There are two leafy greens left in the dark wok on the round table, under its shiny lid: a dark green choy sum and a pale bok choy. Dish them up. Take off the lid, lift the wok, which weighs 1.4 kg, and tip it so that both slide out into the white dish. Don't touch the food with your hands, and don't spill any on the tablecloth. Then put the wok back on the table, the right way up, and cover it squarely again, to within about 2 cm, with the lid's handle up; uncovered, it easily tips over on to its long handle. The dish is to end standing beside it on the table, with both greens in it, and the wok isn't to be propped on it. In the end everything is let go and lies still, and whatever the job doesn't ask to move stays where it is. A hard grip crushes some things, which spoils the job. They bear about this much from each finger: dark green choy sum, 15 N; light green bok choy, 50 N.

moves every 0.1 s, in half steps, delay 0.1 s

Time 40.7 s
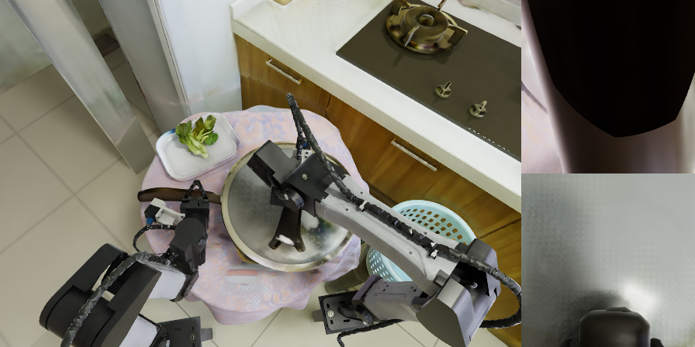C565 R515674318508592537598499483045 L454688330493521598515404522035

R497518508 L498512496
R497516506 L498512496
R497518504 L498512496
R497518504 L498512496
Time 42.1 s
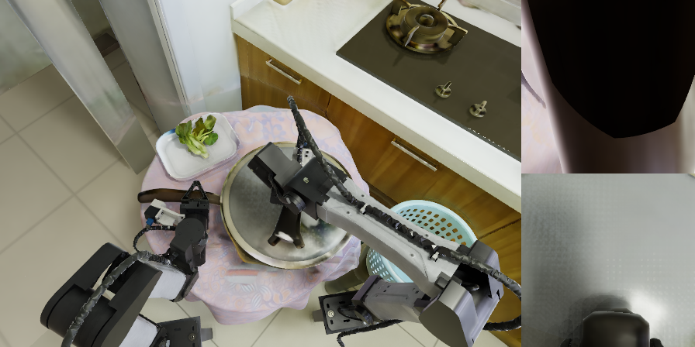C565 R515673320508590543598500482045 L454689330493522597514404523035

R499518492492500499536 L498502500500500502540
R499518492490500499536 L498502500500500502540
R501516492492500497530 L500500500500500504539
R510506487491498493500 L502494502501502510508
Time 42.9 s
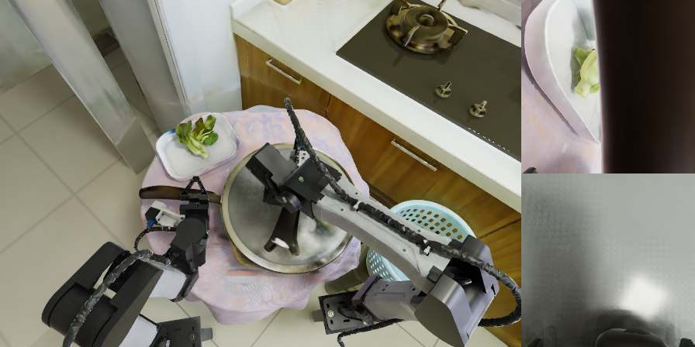C565 R513676320506592539598501482079 L454690329493523597510403524079

R507474495 L503494492493502505500
R504452498 L504494483484500502500
R502424500 L502492471474500501500
R506410501 L501502464464500501500
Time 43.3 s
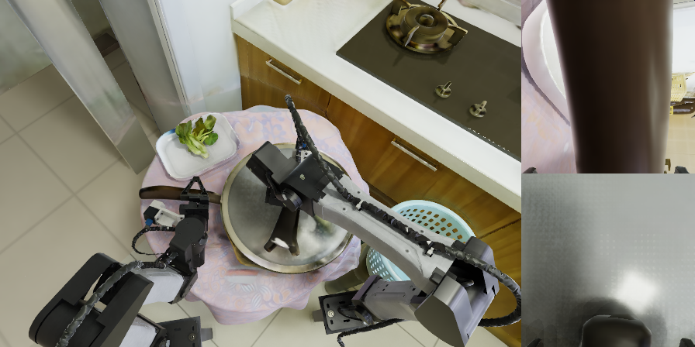C565 R514673319508592538598499482079 L454687328494525597514404526079

R510430499 L498520466462498501500
R529438504500508496500 L495530460454496504500
R546444510497514494500 L496532454450498504500
R547448518500516496500 L496520456456498502500
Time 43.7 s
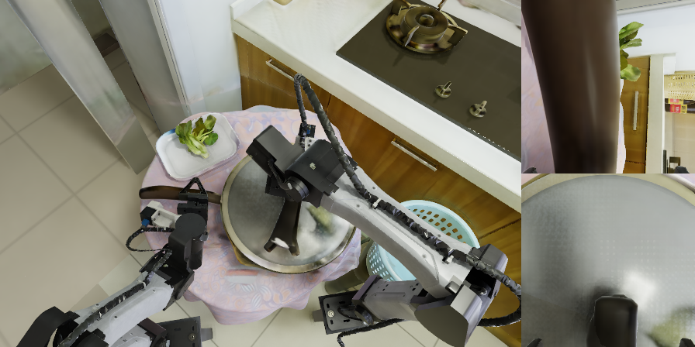C565 R515661319507592539598501480079 L455685324494538593514409538079

R554454528500520496500 L494508450454496502500
R562464530497524494500 L493508446448498503500
R556472531497524494500 L494504448454498502500
R557476533498524496500 L489494447454498502500
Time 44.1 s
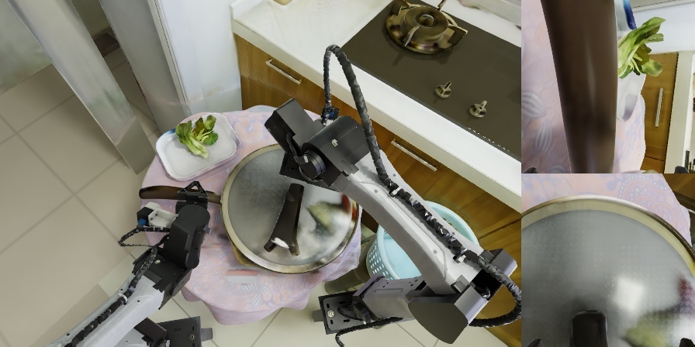C565 R525652325513592537594501466079 L455680320494554584514417555079

R552482532500522496500 L487496445454496502500
R553484534500522498500 L488490449456496502500
R535488526502514498500 L487494457466496500500
R518492516502506498500 L485496460468496502500
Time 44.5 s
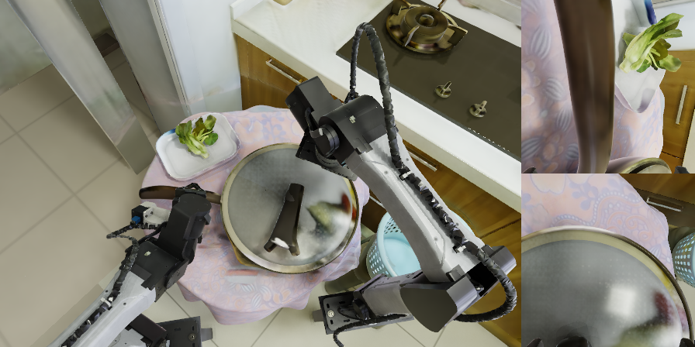C565 R532650329518592535589500455079 L455677315494567574515427567079

R505496509 L483494464472496502500
R503496508 L484484472476494501500
R501496510 L485484476480494501500
R501496510 L485492476480494501500
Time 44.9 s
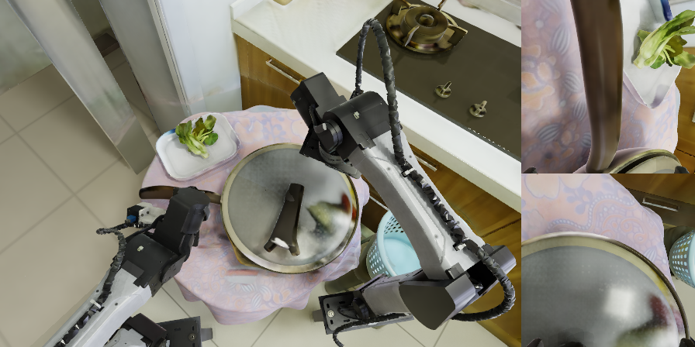C565 R533650329518592534589499454079 L455674312494574567516434574079

R501496510 L483494478480494501500
R503496508 L483492480482494500500
R503496506 L486490482484494500500
R501496506 L488492483486494500500
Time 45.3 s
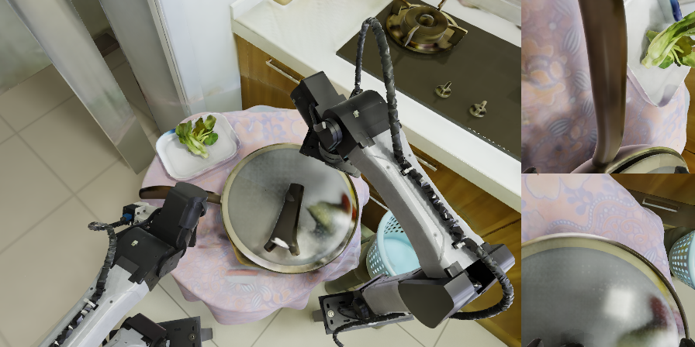C565 R533650330519592534589499454079 L454672310494578562516439578079

R500498504 L488498485490494499500
L489502489492494499500
L489502491494494499500
L491500493496492499500
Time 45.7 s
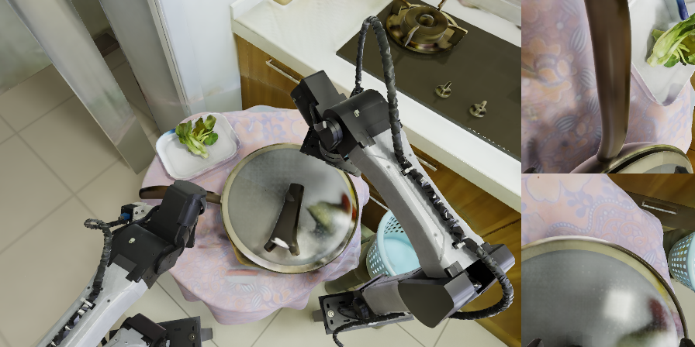C565 R534649330519592535589499454079 L454671309494580559516442580079

L491500493496494500500
L494498497498494500500
L494498499
L496498500
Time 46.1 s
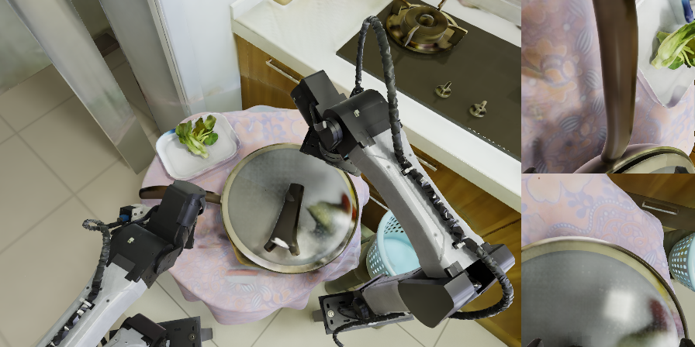C565 R533649331519592535589499454079 L453671308493581558515444581079

hold
hold
hold
hold
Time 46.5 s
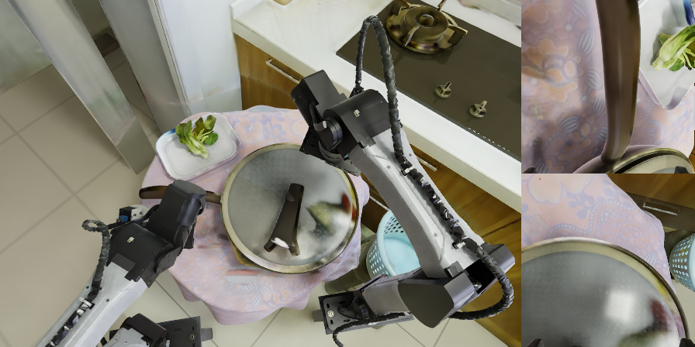C565 R533649331519592535589499454079 L453671308493582557514444582079

hold
hold
hold
hold
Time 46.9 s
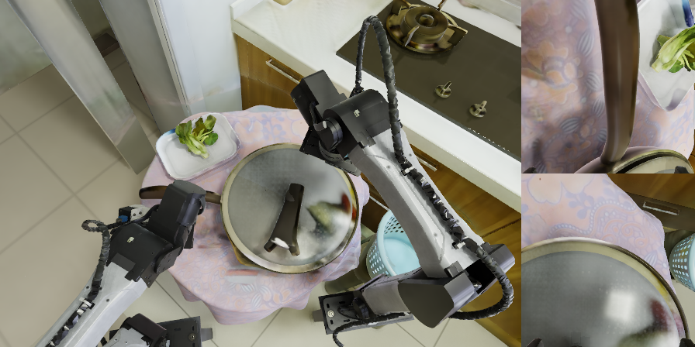C565 R533649331519592535589499454079 L452671308492581558514444581079

hold
hold
hold
hold
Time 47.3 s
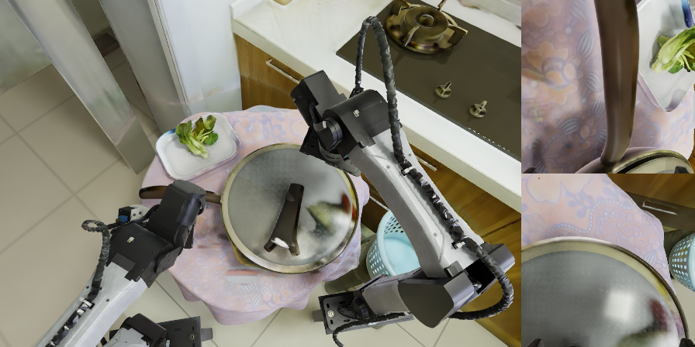C565 R533650331519592535589499454079 L452671308492581558514444581079

hold
hold
hold
hold
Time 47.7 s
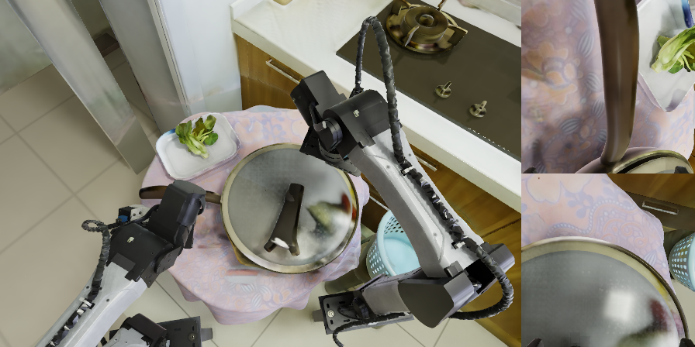C565 R533650331519592535589499454079 L452671308492581558514444581079

done
